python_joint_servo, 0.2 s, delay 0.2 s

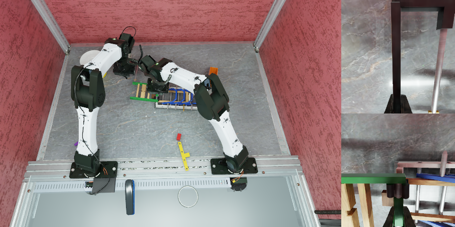R joints 44 129 110 -57 5 49, 365 29 62, 21 9 -97, -9 -99 -11, 12. L joints -16 130 113 -65 -6 -10, 465 187 72, 17 7 -98, -9 -99 -9, 8. Camera -195 -17 917, 46 -2 -89, -3 -100 0
right.servo_j([0.773, 2.258, 1.920, -1.000, 0.089, 0.861])
right.gripper.move(0.012)
left.servo_j([-0.287, 2.267, 1.980, -1.127, -0.111, -0.182])
left.gripper.move(0.008)

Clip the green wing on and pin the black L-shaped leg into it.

right.gripper.move(0.000)
left.servo_j([-0.283, 2.244, 1.924, -1.030, -0.096, -0.173])
left.gripper.move(0.000)
